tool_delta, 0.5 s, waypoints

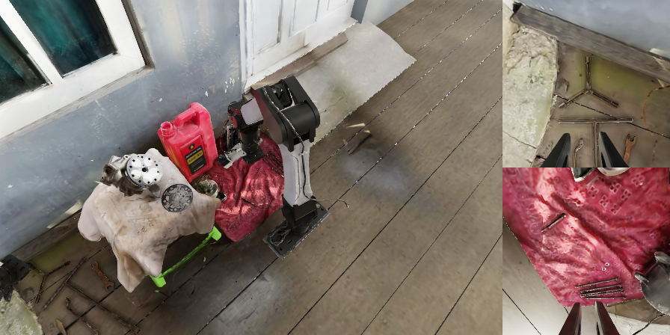R -11 838 538, 1 100 0, -45 0 89, 15. L -695 833 144, -43 88 22, 47 1 88, 29. Camera 1014, -1 85 52, 100 1 0

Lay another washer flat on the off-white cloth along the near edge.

R432540633500499529499 L500500500500500500501
